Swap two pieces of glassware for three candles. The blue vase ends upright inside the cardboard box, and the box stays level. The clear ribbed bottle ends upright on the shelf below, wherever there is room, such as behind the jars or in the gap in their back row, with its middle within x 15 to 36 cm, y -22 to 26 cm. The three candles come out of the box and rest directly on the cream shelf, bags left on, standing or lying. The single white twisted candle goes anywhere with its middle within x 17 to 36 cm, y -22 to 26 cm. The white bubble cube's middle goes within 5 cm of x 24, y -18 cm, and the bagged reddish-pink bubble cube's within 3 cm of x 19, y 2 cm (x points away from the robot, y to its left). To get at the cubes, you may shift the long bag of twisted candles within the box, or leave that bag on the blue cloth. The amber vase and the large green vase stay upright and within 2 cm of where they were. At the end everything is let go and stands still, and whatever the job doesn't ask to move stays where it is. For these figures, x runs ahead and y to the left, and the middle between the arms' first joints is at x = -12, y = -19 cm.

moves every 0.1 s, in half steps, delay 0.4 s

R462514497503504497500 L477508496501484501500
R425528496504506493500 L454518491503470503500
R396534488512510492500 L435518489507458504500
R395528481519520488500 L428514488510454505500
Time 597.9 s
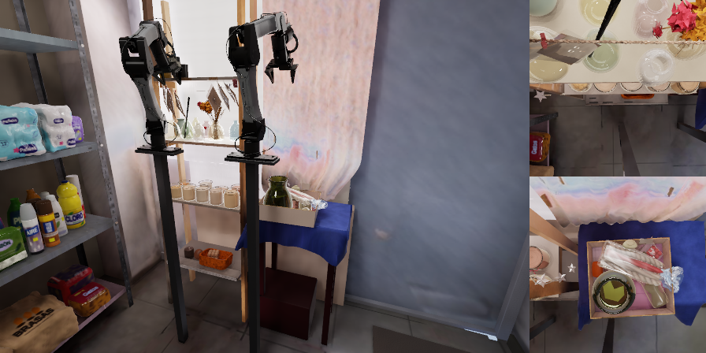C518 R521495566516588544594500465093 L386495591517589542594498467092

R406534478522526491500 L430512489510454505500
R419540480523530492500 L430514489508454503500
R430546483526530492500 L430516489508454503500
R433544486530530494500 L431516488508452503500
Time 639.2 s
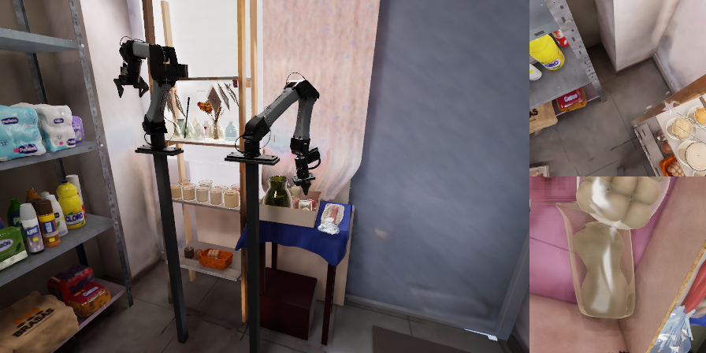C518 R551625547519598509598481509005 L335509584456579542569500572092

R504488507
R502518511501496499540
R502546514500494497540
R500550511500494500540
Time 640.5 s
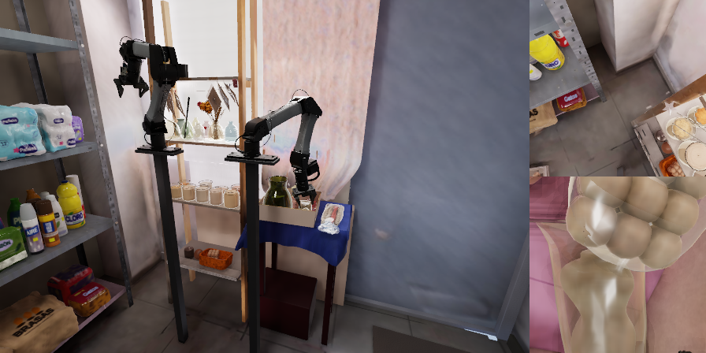C518 R552643549521597510597478512062 L335509584456579542569500572092

R493536501
R494532503
R492530500498498504496
R490528498
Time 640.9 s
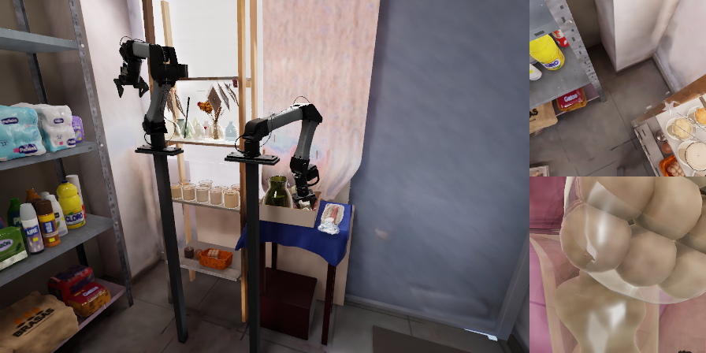C518 R553649550522597510597477513062 L335509584456579542569500572092

R490530498
R489528497
R492524497
R490516495
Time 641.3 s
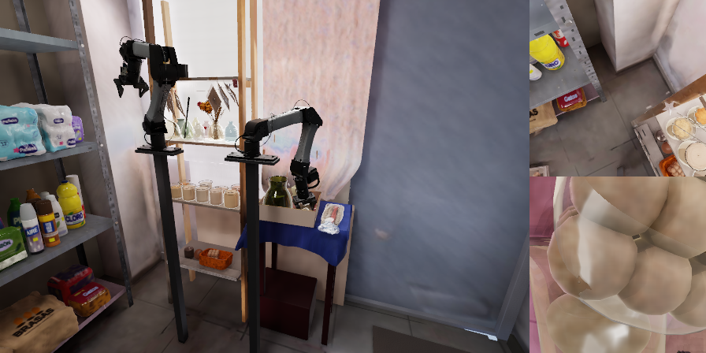C518 R553652551522597510596477513061 L335509584456579542569500572092

R493506498
R497500500501500501500
hold
R496500501
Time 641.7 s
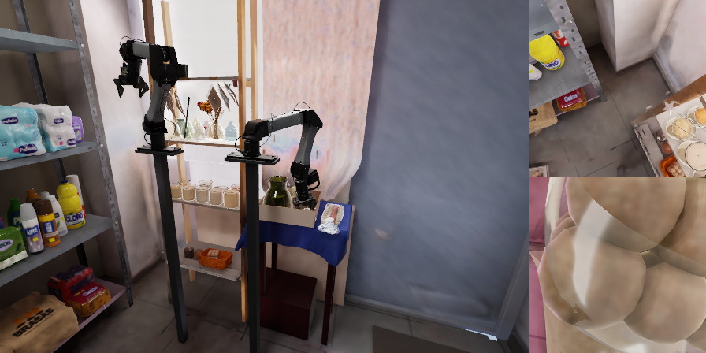C518 R554655551521597510596477513059 L335509584456579542569500572092

R494500503
R494500503
R496500501
R496500501
R494500500
R496500501
R496500501
R496500501
R496500501
R496500501
R496500501
R493508496500500503500
R490514493497500503500
R488520490496500504500
R485528487494498505500
R485526487496498504500
R485520487496500504500
R488516490
R496500498500500503500
R503486506503502500500
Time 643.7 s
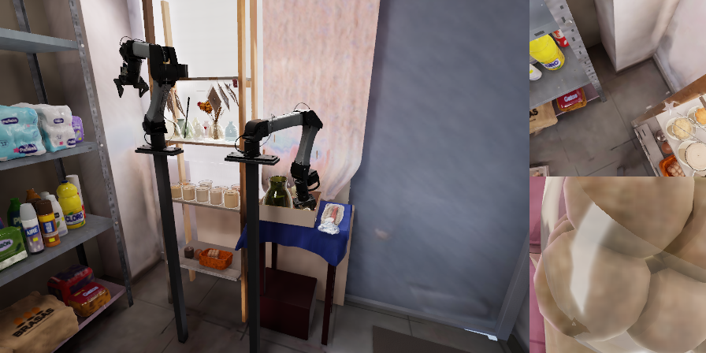C518 R553656551521597510597478514059 L335509584456579542569500572092

R503486506
R505488506
R510486507
R511486509
R510486510
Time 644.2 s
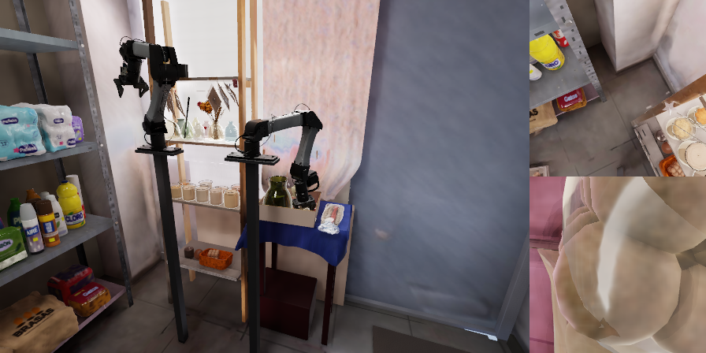C518 R552656550520598509597479514059 L335509584456579542569500572092

R510486510
R511486509
R511486509
R511486509
R510486507
R511486509
R511488509
R510490507
R507492507
R507492507
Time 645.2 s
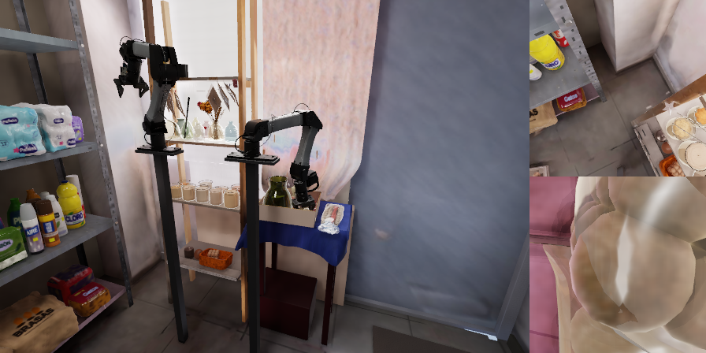C518 R552656550520598509597479514059 L335509584456579542569500572092

R507492507
R507494504
R507494504
R504494504
R504494504
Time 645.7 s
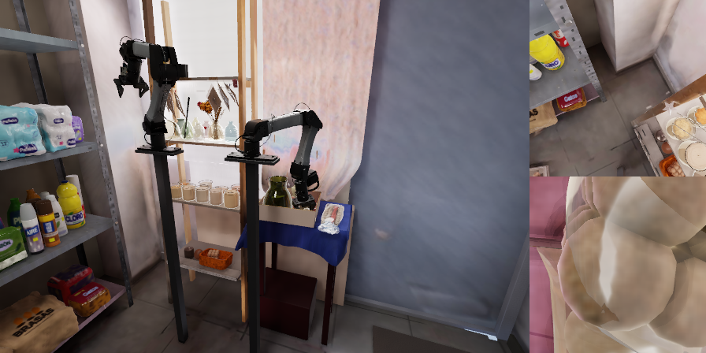C518 R553656550520597509597478514059 L335509584456579542569500572092

R505494506
R505494506
R507494504
R507494504
R505494506
R505494506
R501504501501502504500
R497512497500502508500
R499512501501500507500
R500514503503500509500
R494518497502502511500
R496516496502502511500
R497514497501502510500
R500514497501502507500
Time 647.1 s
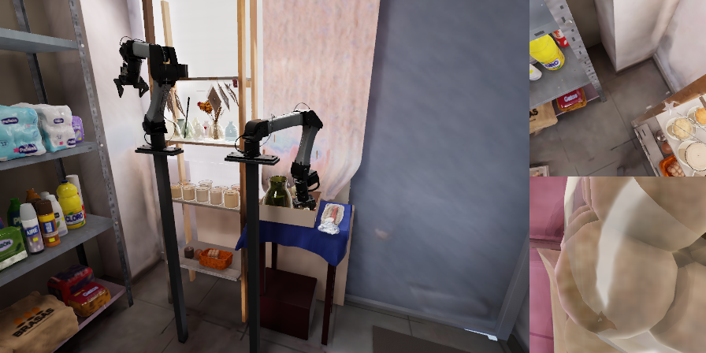C518 R552656550519598508597480514059 L335509584456579542569500572092

R502512496
R506500500503500500500
R508488506503500497500
R508488503501500499493
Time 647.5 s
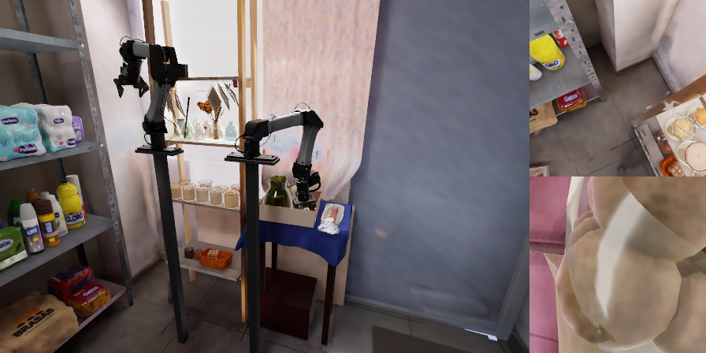C518 R552656550515599508598484514059 L335509584456579542569500572092

R508490503501500499493
R508492503501500499486
R504494502501500499486
R504496502501500499486
R506496503501500499493
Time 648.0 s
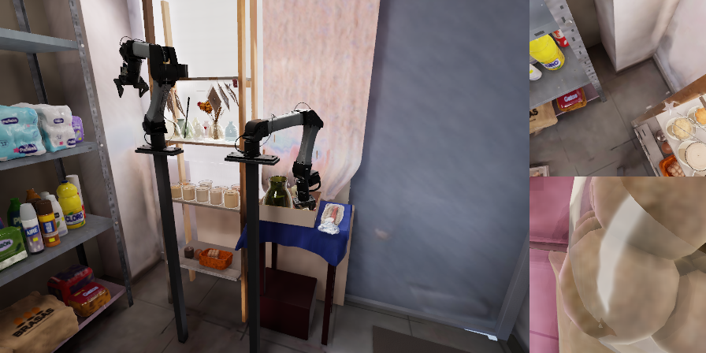C518 R552656551514599508598485514054 L335509584456579542569500572092

R507496502501500499493
R507496502501500499493
R506496503
R507496502
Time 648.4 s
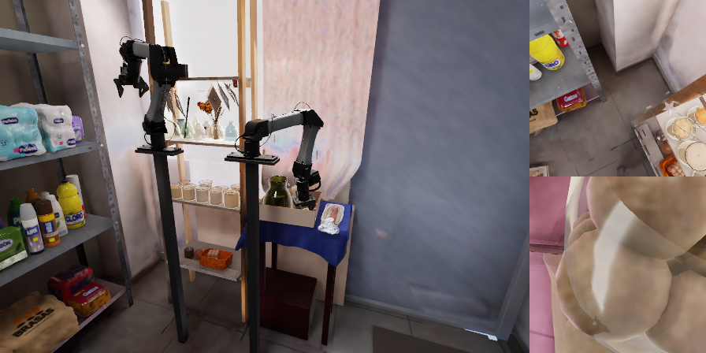C518 R552656551514599508598485514050 L335509584456579542569500572092

R507496502
R506496503
R506496503
R507496502
R507496502
R506496503
R506496503
R507496502
R507496502
R507496502
R507496502501500499514
R506496503501500499507
R506496503
R507496502
R507496502
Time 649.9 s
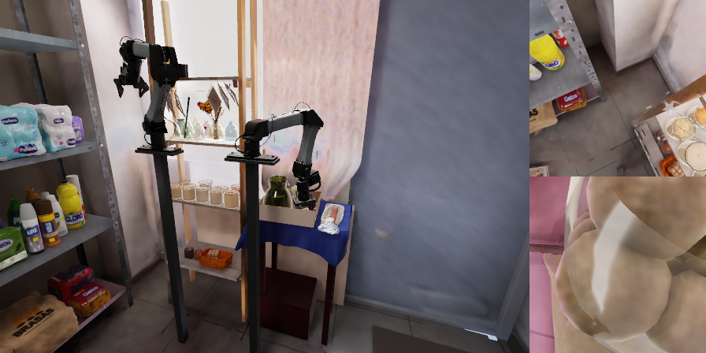C518 R552656551514599508598485514052 L335509584456579542569500572092

R507496502
R507496502
R497506497
R489516494499500501500
